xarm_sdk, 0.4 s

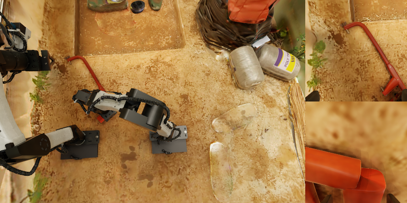R 127 94 20, -3 10 -99, -74 -67 -4, 61. L 279 273 312, 48 -1 -88, -2 -100 0, 94. Camera -36 -118 853, 25 -4 -97, -6 -100 3
right.set_servo_cartesian([127.3, 94.0, 20.1, -177.5, 5.3, -47.6])
right.set_gripper_position(549)
left.set_servo_cartesian([278.8, 273.1, 312.2, -179.9, -28.5, -1.2])
left.set_gripper_position(850)

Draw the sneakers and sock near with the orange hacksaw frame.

right.set_servo_cartesian([116.5, 99.6, 19.2, -179.8, 7.6, -50.4])
right.set_gripper_position(542)
